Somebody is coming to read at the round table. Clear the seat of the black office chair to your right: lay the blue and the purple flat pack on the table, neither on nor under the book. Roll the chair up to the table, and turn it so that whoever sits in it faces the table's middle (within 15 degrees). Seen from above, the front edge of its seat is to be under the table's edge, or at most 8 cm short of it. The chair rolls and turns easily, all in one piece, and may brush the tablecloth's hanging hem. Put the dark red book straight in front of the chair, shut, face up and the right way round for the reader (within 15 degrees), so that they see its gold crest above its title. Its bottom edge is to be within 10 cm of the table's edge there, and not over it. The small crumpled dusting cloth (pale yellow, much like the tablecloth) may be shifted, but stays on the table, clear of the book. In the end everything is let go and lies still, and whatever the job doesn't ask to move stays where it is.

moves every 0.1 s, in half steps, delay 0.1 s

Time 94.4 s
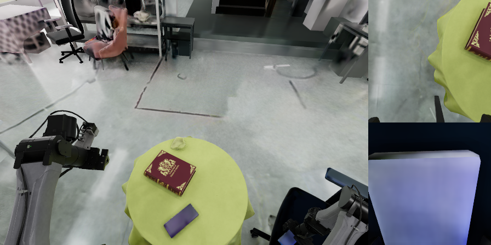C545 R655775306499600499551500414070 L423638335500589546600503495092

R500502503501498502470
R500502503501498502483
R500502503501500502483
R498502501501500502483
R498484501
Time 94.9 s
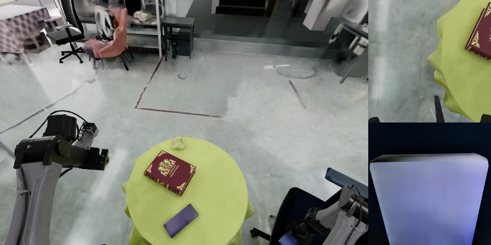C545 R655775307499600499552500415058 L423638335500589546600503495092

R498468501
R498426501
R498386501
R498346501
R497334500
R486358486497500505490
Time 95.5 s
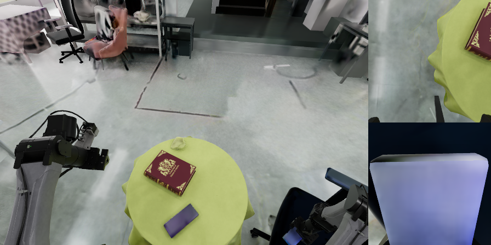C545 R659754311504600504553501415058 L423638335500589546600503495092

R471388472491500511490
R462434461488500513490
R462464461488502513490
R468478469491502511490
R476480475494502505490
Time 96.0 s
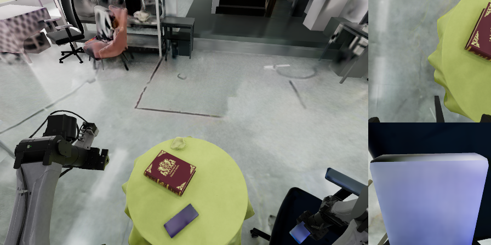C545 R657746309500600501553500415058 L423638335500589546600503495092

R482480481495502504490
R483480483
R490480488
R495484494
R497492497
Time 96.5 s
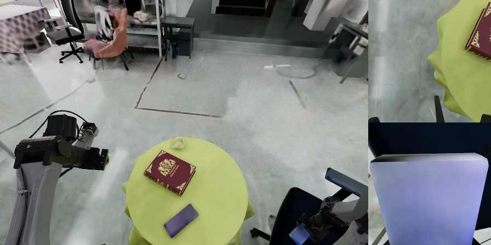C545 R655743307499600499553500415058 L423638335500589546600503495092

R497500497
hold
hold
hold
hold
R492484506500492500490
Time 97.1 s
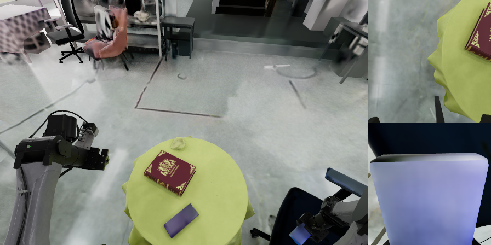C545 R655743307499600499553500415058 L423638335500589546600503495092

R483466511500482500490
R461440522500460500490
R441420532497440500490
R417418529496422501490
R403422519493412504490
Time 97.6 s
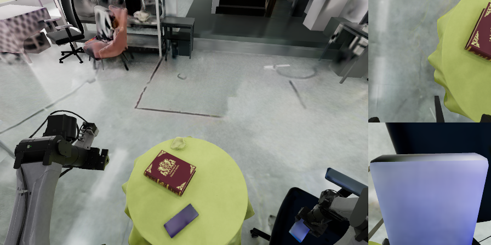C545 R648732313501600501570500429058 L423638335500589546600503495092

R397430509490408503490
R395436500488406505490
R391438493490406503490
R393440488490406503490
R392440484491406505490
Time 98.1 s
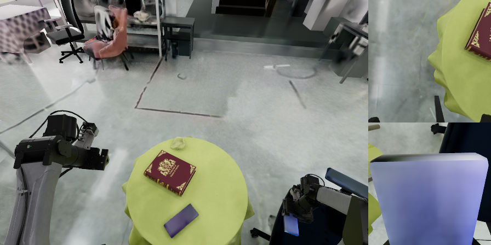C545 R627717317500600500598500478058 L423638335500589546600503495092

R392442481491406505490
R391442483494406505490
R392438490497406505490
R389436500498406507490
R387436506501406507490
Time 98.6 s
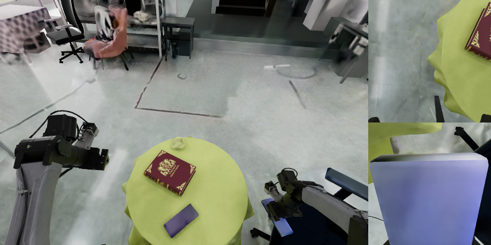C545 R605707313501600496593501537058 L423638335500589546600503495092

R383442508501408507490
R380446504499408508490
R379452503499408508490
R378462504499408508490
R377480497495408507490
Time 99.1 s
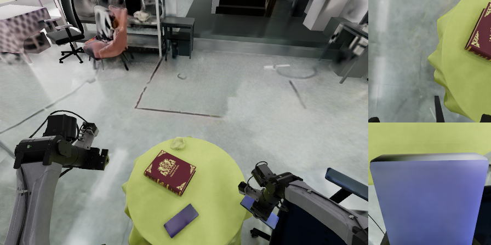C545 R580697314501600500552500586058 L423638335500589546600503495092

R376492493494408505490
R373502487495408504490
R371506484495406504490
R373516477497406503490
R379526475498408501490
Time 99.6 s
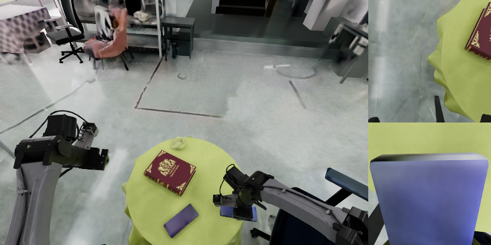C545 R556697310502600499497501600058 L423638335500589546600503495092

R393540473500416503490
R401550476503424503490
R420554492504442505490
R433556502506456508490
R449550511505470509490
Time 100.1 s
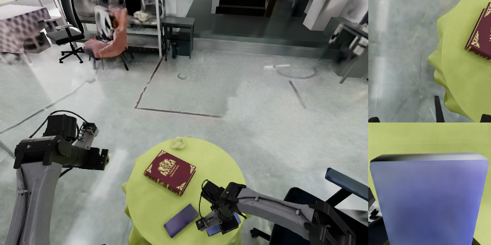C545 R545705303505600497461505592058 L423638335500589546600503495092

R460550515505480509490
R474554509502486506490
R481556506500488503490
R481550506500490503490
R480544507503490503490
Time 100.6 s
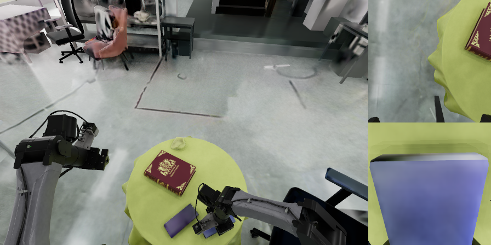C545 R542711304503600499457502590058 L423638335500589546600503495092

R481536506503492503490
R484530503501492502490
R484526503500492503490
R486524502500492503490
R486522502498492501514
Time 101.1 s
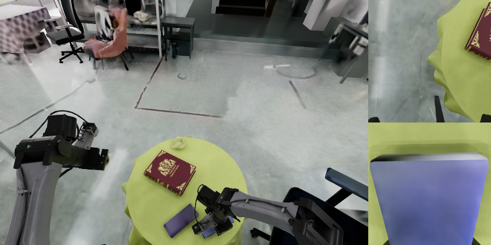C545 R542712304502600500457501590058 L423638335500589546600503495092

R487518503500492500512
R488494502500494500519
R488470502501494502509
R490434503500496503505
R490398503
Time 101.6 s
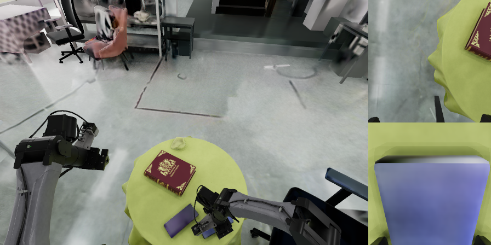C545 R541712305502600500455501589077 L423638335500589546600503495092

R493382501
R500380497
R509412489
R514446486
R514468486
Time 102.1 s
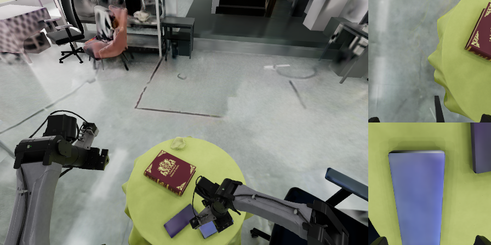C545 R539698306502600500454500589077 L423638335500589546600503495092

R508472491
R502472493
R500472494
R497472497
R494476500
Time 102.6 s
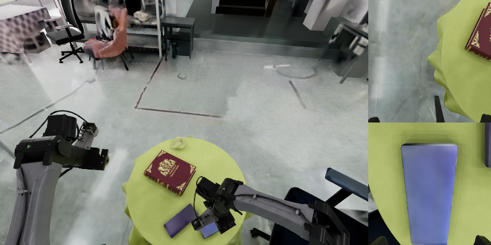C545 R541696305503600500454502589077 L423638335500589546600503495092

R494486500
hold
R499504498
R499504498
R499504498
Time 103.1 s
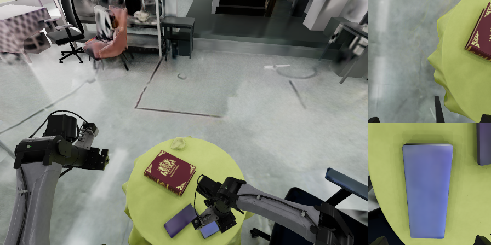C545 R540694305501600500453501588077 L423638335500589546600503495092

R499504498
R499504498
R499504498
R499504498
R499504498
hold
R516498510500508500495
R535494520502516499495
R578490539503534497489
R616488553505548496492
R648494560506564495489
R660502561508570494492
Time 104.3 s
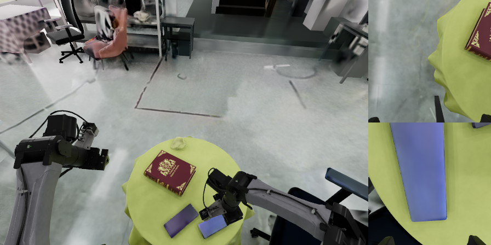C545 R554692312501600500471500596063 L423638335500589546600503495092

R667514555510574494489
R669520553513576494493
R669524551519578494490
R666526553523580493493
R669528551525580492490
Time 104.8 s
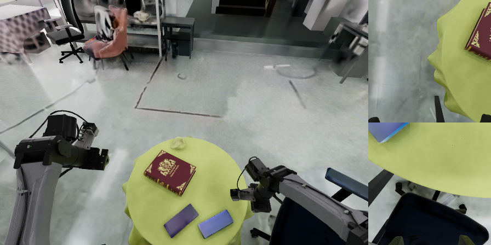C545 R591696320502600502527498596045 L423638335500589546600503495092

R671528549528580492493
R674526547531580490489
R675524545532580488492
R675520545535578489489
R678518546536576487493
